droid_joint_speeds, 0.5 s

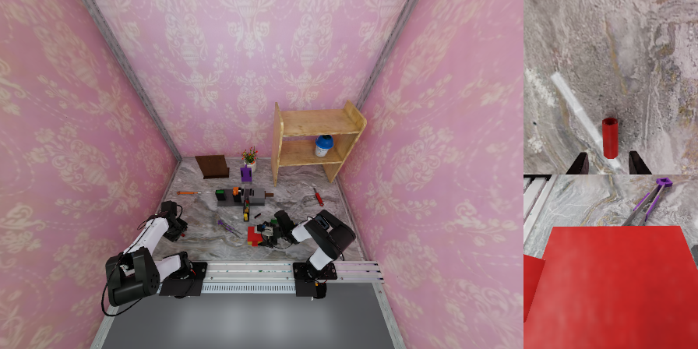R joints 37 92 17 27 -42 -37, 157 -46 19, -2 83 -56, 100 1 -2, 76. L joints 17 65 31 -48 -8 -45, 166 378 37, 9 16 -98, 88 -47 0, 33. Camera -111 -54 898, 62 0 -79, 0 -100 0

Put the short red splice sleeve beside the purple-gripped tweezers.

[0.00, 0.00, 0.00, 0.00, 0.00, 0.00, 0.26, 0.01, 0.06, -0.08, 0.12, 0.00, 0.00, 0.65]
